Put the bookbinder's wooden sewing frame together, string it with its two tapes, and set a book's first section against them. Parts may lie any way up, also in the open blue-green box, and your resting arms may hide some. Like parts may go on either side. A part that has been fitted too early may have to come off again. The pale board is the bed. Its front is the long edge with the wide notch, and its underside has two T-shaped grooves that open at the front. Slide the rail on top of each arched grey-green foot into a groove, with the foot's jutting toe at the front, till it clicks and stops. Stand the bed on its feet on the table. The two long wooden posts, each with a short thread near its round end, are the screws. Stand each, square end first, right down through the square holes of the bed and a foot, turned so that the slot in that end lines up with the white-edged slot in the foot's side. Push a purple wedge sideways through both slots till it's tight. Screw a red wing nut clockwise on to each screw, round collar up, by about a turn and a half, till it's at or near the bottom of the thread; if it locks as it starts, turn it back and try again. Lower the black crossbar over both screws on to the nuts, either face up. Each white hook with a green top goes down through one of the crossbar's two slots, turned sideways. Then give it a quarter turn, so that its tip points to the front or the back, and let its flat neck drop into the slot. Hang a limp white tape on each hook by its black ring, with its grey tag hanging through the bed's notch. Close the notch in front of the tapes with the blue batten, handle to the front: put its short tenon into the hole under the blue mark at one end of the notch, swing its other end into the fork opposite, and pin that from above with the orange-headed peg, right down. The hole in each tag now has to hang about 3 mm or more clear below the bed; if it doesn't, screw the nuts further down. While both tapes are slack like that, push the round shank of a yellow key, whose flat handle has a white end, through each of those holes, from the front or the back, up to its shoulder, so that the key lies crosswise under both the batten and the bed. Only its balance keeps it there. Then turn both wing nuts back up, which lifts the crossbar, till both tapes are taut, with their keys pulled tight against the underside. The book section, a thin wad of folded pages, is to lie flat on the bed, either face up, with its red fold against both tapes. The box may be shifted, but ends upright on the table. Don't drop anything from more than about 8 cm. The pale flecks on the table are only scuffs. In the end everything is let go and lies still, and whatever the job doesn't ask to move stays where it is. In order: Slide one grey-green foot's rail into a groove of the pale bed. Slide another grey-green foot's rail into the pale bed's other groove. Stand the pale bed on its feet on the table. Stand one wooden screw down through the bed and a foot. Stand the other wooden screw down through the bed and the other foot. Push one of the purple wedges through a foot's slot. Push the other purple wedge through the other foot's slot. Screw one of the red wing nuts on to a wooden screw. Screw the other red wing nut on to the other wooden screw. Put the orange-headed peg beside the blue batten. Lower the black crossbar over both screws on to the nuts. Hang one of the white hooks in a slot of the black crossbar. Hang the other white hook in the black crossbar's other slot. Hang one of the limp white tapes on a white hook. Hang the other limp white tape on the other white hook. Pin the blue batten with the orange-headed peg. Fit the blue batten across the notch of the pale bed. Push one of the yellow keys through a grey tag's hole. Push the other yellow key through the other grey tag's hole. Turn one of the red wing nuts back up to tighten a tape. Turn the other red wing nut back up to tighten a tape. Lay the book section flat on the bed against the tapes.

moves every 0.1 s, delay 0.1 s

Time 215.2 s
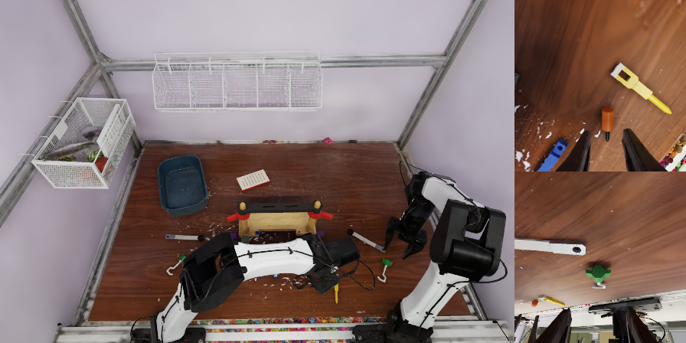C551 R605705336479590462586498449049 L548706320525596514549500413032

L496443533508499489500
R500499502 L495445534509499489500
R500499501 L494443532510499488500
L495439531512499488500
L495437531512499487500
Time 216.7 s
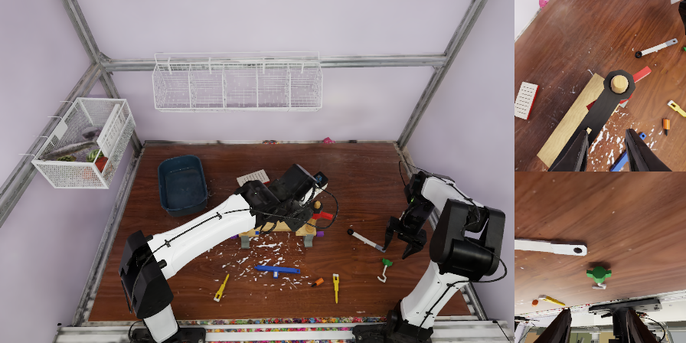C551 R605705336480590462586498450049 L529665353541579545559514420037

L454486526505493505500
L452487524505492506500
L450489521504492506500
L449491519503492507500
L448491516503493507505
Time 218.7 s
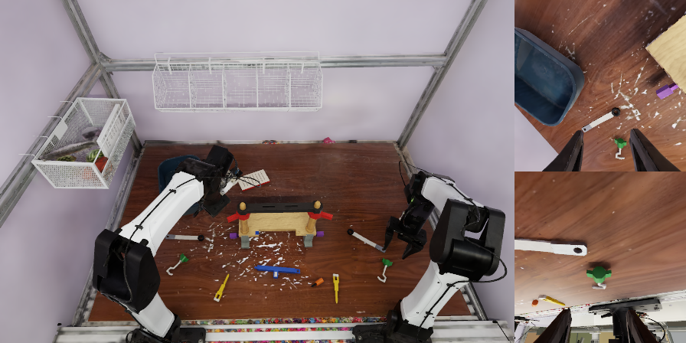C551 R605705336480590462586498450049 L465684365488596526570526434045

L465533470478497510500
L466532468477497509500
L469531464475498508500
L470530462474498508500
L472528458472498507500
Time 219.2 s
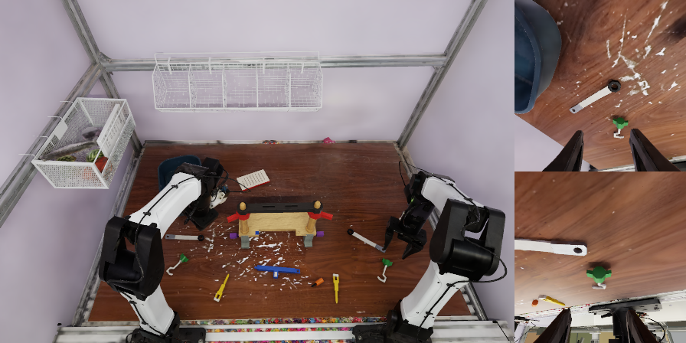C551 R605705336480590462586498450049 L453697355477597499571516431045

L474525455472498507500
L478518459475498505500
L482511464479498504500
L488504475485499503500
L492500483490499502500
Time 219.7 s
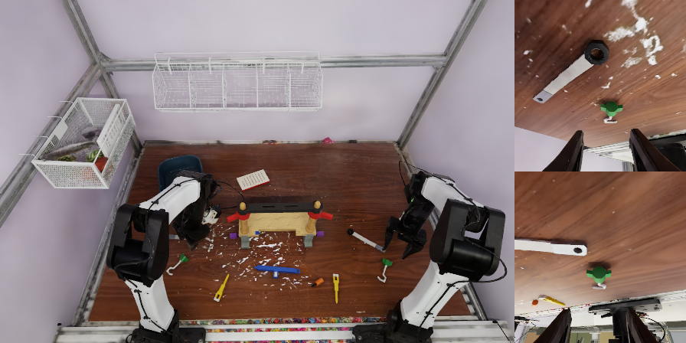C551 R605705336480590462586498450049 L446706344472592475571503430045

L495498487493499501500
L495497488494499501500
L495497488494499501500
L495497489494499501500
L496498490495499501500
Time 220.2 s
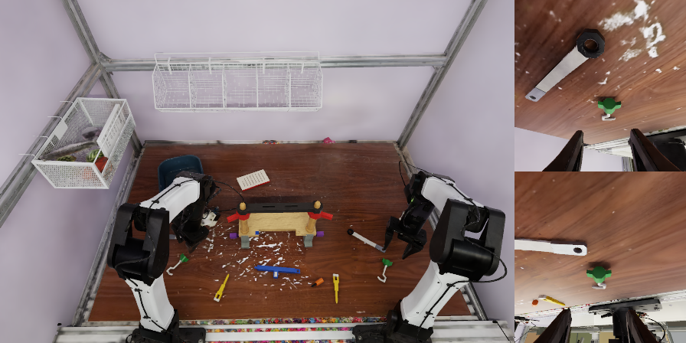C551 R605705336480590462586498450049 L445705342471591472572501430045

L498499493496499501500
L499500496
hold
hold
hold
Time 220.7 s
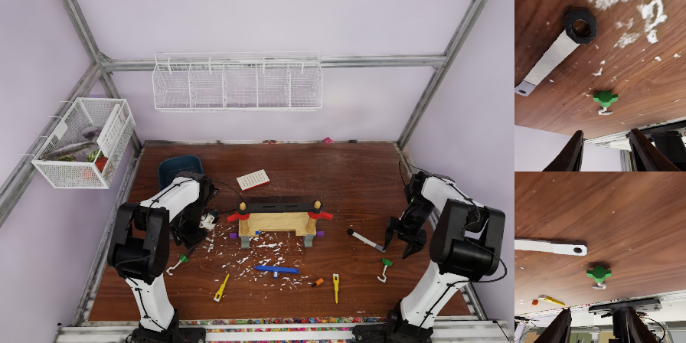C551 R605705336480590462586498450049 L444705340470590468572499430045

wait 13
R498510497 L498511498
R496521494 L495522495
R495528492 L493529493
R496531495 L494530493
R498527502503500499500 L496524498
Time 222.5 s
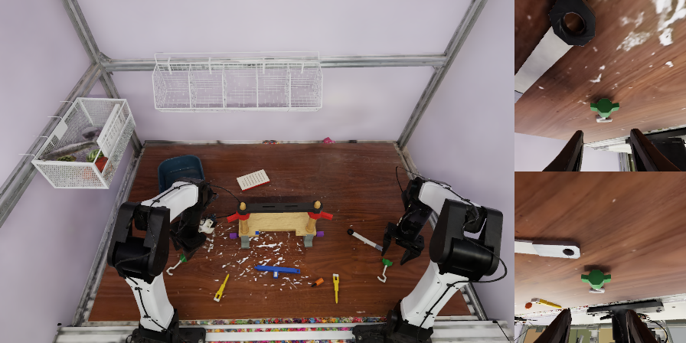C551 R604710332479589459587498450049 L443711338471590466573498432045

R499524504504500499500 L498520500
R500521505503500499500 L498516500
R499521503 L498515499
R499517503 L497511499
R499514502 L497508498
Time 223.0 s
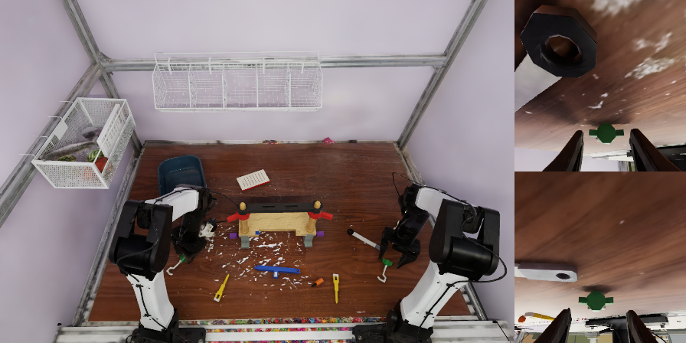C551 R603715333481591462587498451049 L442717338471590468573499432045

R499512501 L498505498
R499511500 L498504497
R499511500 L498503496
R499511499 L498503496
R499509499 L498502497
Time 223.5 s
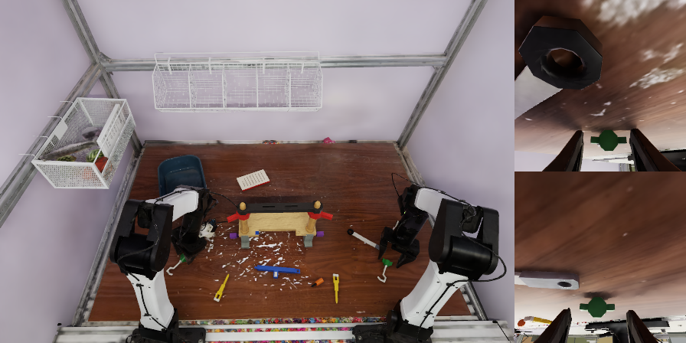C551 R604716333481591462587498451049 L442718338471590468573499432045

R499505500 L499501499
R499502501
hold
hold
hold
